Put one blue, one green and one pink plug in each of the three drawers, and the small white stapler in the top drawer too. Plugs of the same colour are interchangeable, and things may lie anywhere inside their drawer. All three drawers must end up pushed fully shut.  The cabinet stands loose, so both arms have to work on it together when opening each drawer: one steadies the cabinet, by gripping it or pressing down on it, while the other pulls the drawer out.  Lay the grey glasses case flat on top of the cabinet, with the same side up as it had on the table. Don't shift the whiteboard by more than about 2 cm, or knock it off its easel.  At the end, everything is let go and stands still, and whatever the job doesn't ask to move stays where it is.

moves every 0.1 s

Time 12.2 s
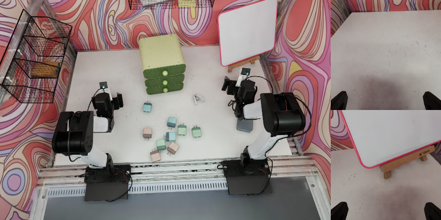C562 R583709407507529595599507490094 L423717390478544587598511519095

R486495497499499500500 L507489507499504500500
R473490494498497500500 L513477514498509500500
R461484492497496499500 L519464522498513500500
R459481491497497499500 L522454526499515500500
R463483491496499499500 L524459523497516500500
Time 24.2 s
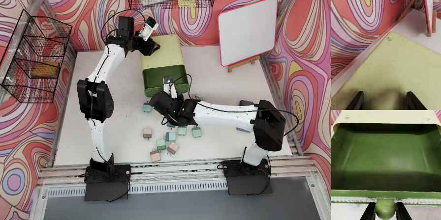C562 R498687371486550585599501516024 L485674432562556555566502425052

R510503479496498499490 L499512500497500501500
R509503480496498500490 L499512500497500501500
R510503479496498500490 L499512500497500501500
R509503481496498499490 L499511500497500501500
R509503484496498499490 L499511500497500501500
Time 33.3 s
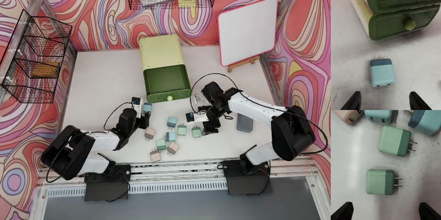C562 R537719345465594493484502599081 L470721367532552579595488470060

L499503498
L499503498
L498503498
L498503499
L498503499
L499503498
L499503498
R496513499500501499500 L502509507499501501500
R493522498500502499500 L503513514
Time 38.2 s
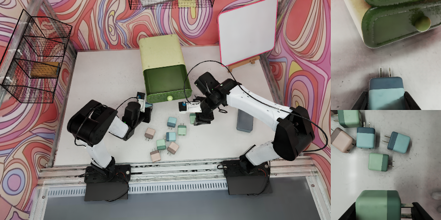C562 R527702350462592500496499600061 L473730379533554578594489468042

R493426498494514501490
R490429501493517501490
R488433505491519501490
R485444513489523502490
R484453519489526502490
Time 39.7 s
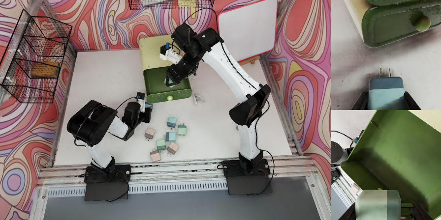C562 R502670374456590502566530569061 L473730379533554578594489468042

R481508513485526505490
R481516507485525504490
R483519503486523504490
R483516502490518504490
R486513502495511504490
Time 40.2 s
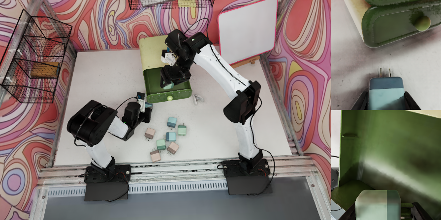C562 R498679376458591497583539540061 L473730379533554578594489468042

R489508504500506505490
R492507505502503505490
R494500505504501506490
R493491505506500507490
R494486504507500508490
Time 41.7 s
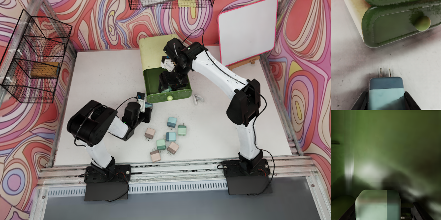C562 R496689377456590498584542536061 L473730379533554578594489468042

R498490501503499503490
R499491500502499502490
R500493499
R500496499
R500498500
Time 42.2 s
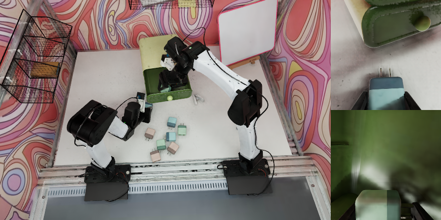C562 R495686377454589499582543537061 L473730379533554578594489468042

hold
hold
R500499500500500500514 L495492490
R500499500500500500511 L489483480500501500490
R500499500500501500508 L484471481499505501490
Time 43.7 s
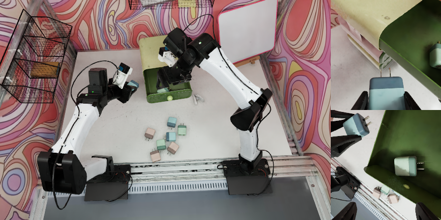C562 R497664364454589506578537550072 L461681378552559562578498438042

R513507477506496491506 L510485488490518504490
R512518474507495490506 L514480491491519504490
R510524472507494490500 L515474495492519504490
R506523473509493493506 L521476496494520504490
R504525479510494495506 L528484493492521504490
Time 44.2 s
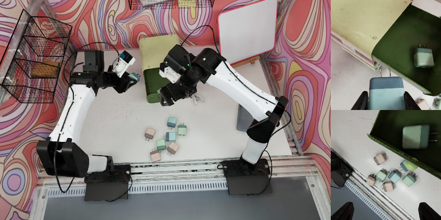C562 R502668349461592506576528559081 L464670379558565549566498425042

R504529481509495494500 L531491493491521504490
R502533482509495495500 L536496494491521504490
R501535483509496495500 L538499495491520504490
R502536484509497496500 L539501496491520504490
R501536485509497497500 L542505497492520504490
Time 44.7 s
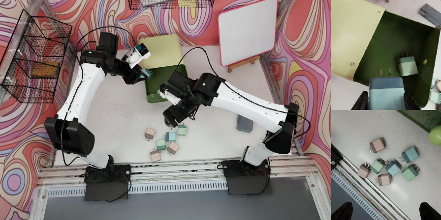C562 R505681337467594509570518569082 L477666381562572530547496412042

R501537485509497497500 L543509497492519504490
R501536486508498497500 L543511496492519504490
R501536487508498497500 L544513496492518504490
R501537488508499498500 L544516497492518504490
R502538487508499498500 L545519496492518504490
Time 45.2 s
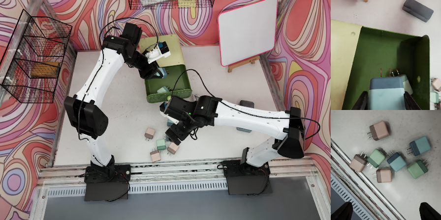C562 R507694326470595512564511576082 L493669384563577512526494404042

R500528494506500499500 L532516494493513503490
R499528496506501499500 L530520492493513503490
R499530496507501499500 L531522491493513503490
R502535491506500498500 L537522495494513503490
R502531493506500498500 L533523493494512503490
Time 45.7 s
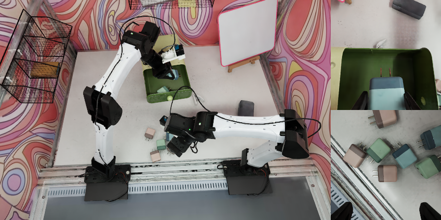C562 R508705320471595514560507580082 L506674385561579501512491401042

R499526500505501499500 L523526491494508502490
R498524504505502500500 L513524490495505501490
R499524505505502499500 L510523492496503501490
R500525504504502498500 L510518494498502500490
R500524503503502497500 L510510496
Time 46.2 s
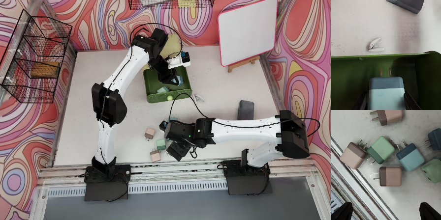C562 R506711319469594516559506581082 L510683384559581494509487401042

R501524503503502497500 L510508495
R503524503503502496500 L509505495
R504523503503502496500 L508504494
R504523504503502496500 L508502494
R505522504503502496500 L508500494
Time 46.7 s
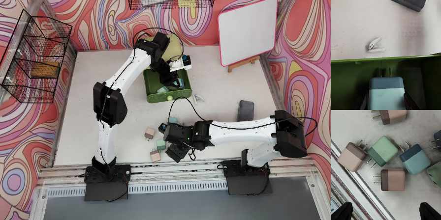C562 R505714318468593516558506581082 L511688384559581494508487401042

R505519504503502496500 L507498494
R505516504502502496500 L505497493
R505515504502502496500 L504496493
R506515504502502495500 L504496493
R507515504502503495500 L504496493
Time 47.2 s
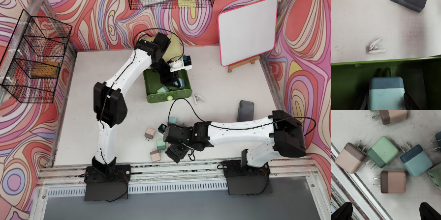C562 R505716319469593517559505581082 L512688385559581495508488401042

R507513503502502496500 L504496493
R505507502502502498500 L504496493
R501502501 L503497495
L501499497
hold
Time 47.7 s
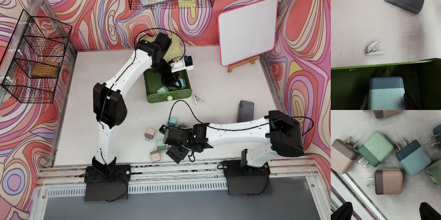C562 R507719319471594520560501580082 L513687383559580494507488401042

hold
hold
hold
hold
R499504500499499499500 L500500500499501499514
R497508501 L500500500499501499511
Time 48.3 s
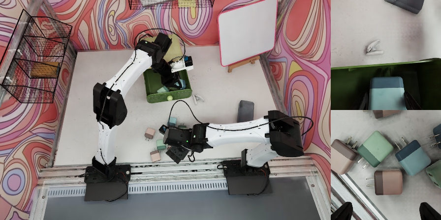C562 R507719319472594520560501580082 L513687383559580494507487401043

R496511502499498500500 L500500500499501499508
R494512502
R494511502499497501500 L500486500
R494511502499496501500 L500471500
R495508502499497501500 L501469501
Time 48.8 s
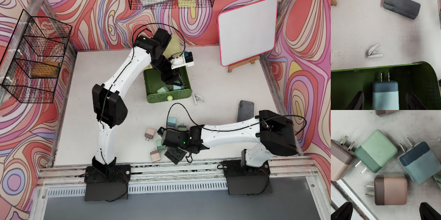C562 R505724320473594520559500581082 L513678383562578497506491401052

R496507502499497501500 L486482499498499502500
R496507502 L471499496493497505500
R497508502 L459502498493496506500
R498506502 L465498500496496504500
R499505502 L463494497498496502500
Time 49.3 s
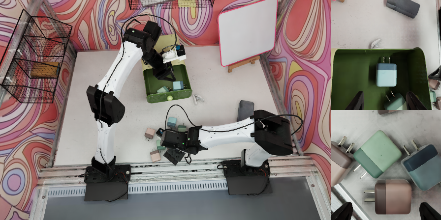C562 R504727320472594520558500582082 L504673383561580496511487401052

R498505502 L461493492499497501500
R499506502499498501500 L455494492500496501500
R499505501 L464495497501497501500
R499504501 L465499497501497500506
R498503502 L464504495501497500506
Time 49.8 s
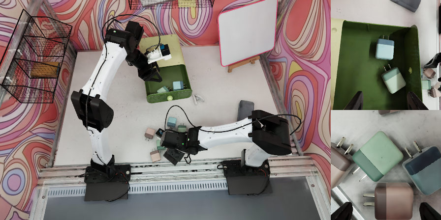C562 R503728320471594520557500582082 L489670380560580499517487402056

R499504502 L457507493500495501500
R500503501 L465502499502496500500
R500503501 L468504498503497499500
R500503501 L468511496502497499500
R500504501 L461518492501496500500
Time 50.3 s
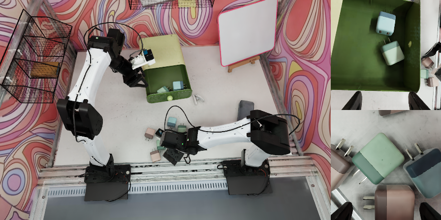C562 R503729320471594520557500582082 L474673376560580503524485404058

R500504501 L469512497502497500500
R500504501 L472514496503497500500
R500504501 L472518494503498500500
R500504501 L468525490501497500500
R500504501 L473519495502497500500
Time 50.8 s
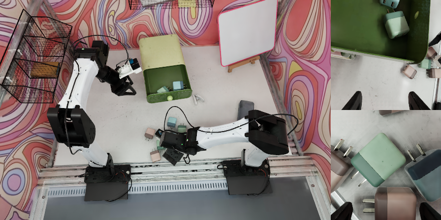C562 R502730320471594520557500582082 L461680371559580506531485406058

R500503501 L478517496503498499500
R500503501 L483515497503499499500
R501503501 L483515496502498499500
R501503501 L485513497
R501503501 L488511498
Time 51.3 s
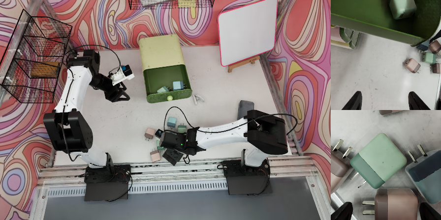C562 R502730320471594520557500582082 L455685369560580510534486407058

R501503501 L490509498501499500500
R501502501 L492508498
L492508497
L491508497
R499501500 L491509497500499500500
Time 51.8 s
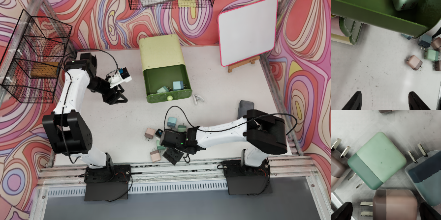C562 R502731321471594518556502583082 L452687367559580511535487407058

L493507498
L495505498
L497503499
L497503499
L498503499
L498504499
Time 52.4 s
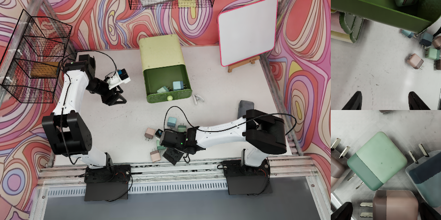C562 R502731321471594518556502583082 L451688367559580512535487407058

L498503499
L499502500
hold
hold
hold
R500499500500500500463
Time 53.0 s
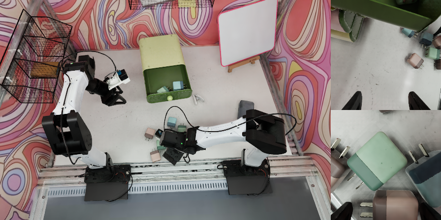C562 R502731321471594518556502583082 L451688367559580512536487407058

R500499500500500500463
R500499500500500500481
R500499500500500500486
R500499500500500500486
R500499500500500500486
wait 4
R505484497
R509468494
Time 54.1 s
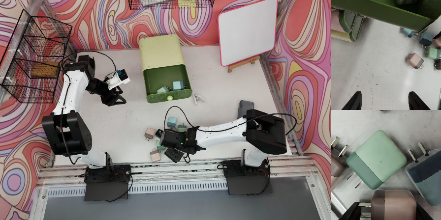C562 R504731320472594518556501583061 L451688367559580512536487407058

R510446501501503500490
R505429509503506501490
R503425522504510500490
R509430531505513497490
R515437537505515494490
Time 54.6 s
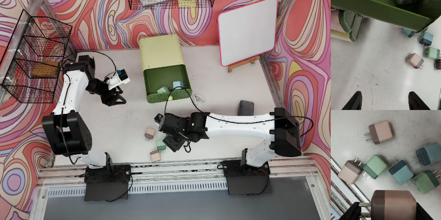C562 R502706326469592522562502579061 L451688367559580512536487407058

R516439537505515493490
R514441539506516493490
R513445541506516492490
R514450544505517492490
R515451547506517492490
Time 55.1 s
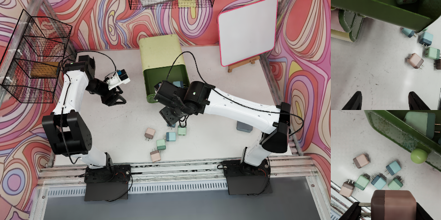C562 R501678346477590536578495563061 L451689367559580511536487407058

R514462544505516493490
R513473540505515493490
R513482536503513493490
R510489526503510493490
R508494529503511495490
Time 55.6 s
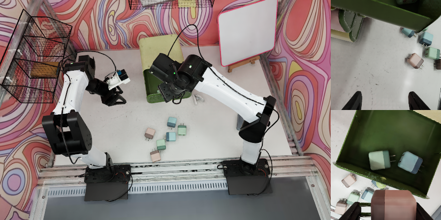C562 R502667362487589543587489548061 L451689367559580511536487407058

R507498534503511495490
R504499543504513496490
R505501536504511496490
R504509532504511496490
R504514530503511496490
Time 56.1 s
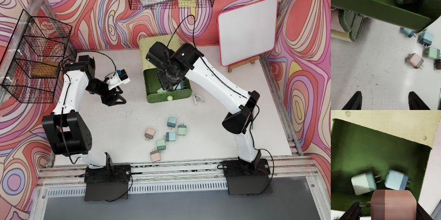C562 R502669376496588547592485536061 L451689367559580511536487407058

R501517537504512497490
R501515533504511497490
R503520530504510497490
R502522525504509497490
R501522525504508498490
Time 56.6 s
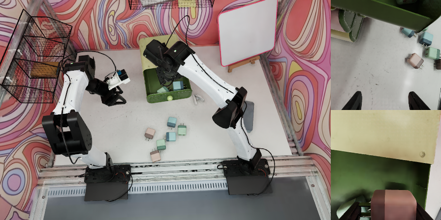C562 R502676387503588548595482525061 L451689367559580511536487407058

R499524525504508498490
R499525520503506498490
R499522514503504498490
R500518511503502499490
R499511510504502500490
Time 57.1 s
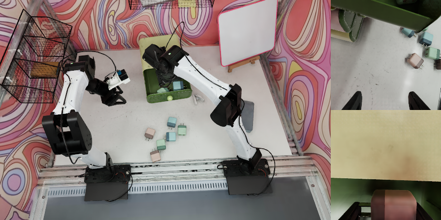C562 R502687391509588547595479522061 L451689367559580511536487407058

R500505510505502502490
R500499509506501502490
R501498507506501502490
R501497506505501502490
R502498505504501501490
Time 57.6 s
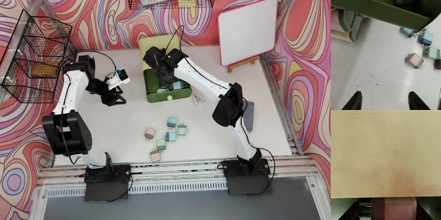C562 R501690393508587549596480520061 L451689367559580511536487407058

R502498505503501500490
R502498503
R502498502
R502498502
R502498502
R502498502
R502498502
R502498502
R502498501
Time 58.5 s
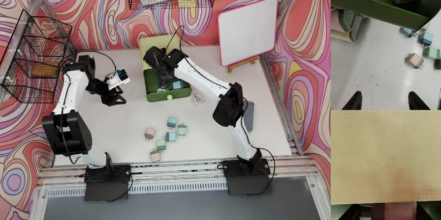C562 R501690394508586550596480519061 L451689367559580511536487407058

R502498501
R501498500
R501498499
R501498499
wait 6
R501499499500500500514
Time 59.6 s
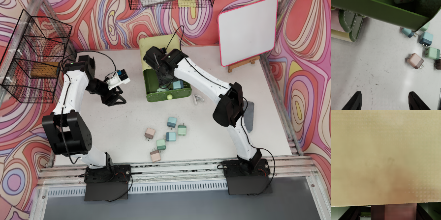C562 R502690395508586551596480519061 L451689367559580511536487407058

R501499499500500500511
R501499499500500500508
hold
hold
hold
R498485496
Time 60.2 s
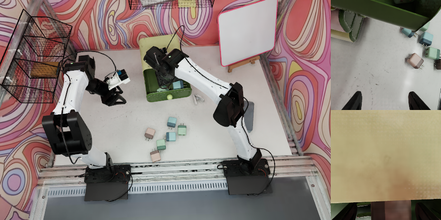C562 R502689394509586550596479519071 L451689367559580512536487407058

R497469492
R512457491500498503500
R529462492497497503500
R542485489493495501500
R545488494494495503500
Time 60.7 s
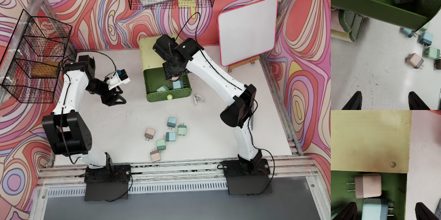C562 R513675392506586550596482519071 L451689367559580512536487407058

R539490496496494506500
R530494499498492508500
R526500500499490509500
R525505501499490509500
R522512501500490509500
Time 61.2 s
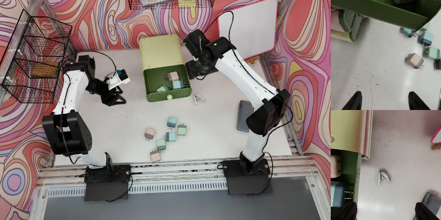C562 R534674389500589546596488523071 L451689367559580512536487407058

R518518501501490510500
R514523500502489510500
R506528501503490510500
R500530501504490509500
R496532501504490509500
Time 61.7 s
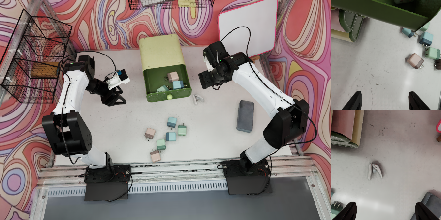C562 R545686385493590543595493530071 L451689367559580512536487407058

R493534502505491509500
R492534502505492508500
R490533502506492508500
R487533503506493508500
R485532504506494508500
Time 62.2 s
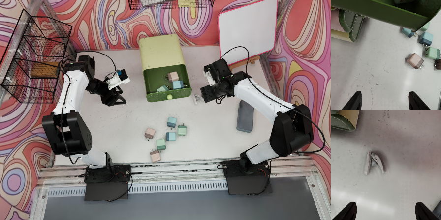C562 R547704379488590541593496536071 L451689367559580512536487407058

R484529505506494508500
R484519507506495507500
R482514510506495507500
R481511513505496506500
R482513512504496505500
